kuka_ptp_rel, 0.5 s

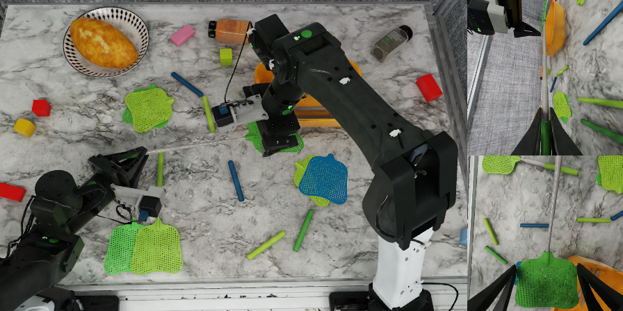R joints 28 118 108 -79 -17 -76, 328 -71 139, -14 26 -96, 96 26 -7, 89. L joints -15 66 8 43 23 82, 285 157 132, 75 -61 -25, -33 -3 -94, 12. Camera 6 -4 850, 36 -2 -93, -2 -100 2

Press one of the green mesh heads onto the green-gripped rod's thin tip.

R: PTP_REL {A1 7.41, A2 4.73, A3 7.27, A4 -0.57, A5 0.93, A6 7.89}
R: GRIP(48.4)
L: PTP_REL {A1 -12.45, A2 10.12, A3 5.69, A4 4.80, A5 -12.21, A6 -2.52}
L: GRIP(0.0)
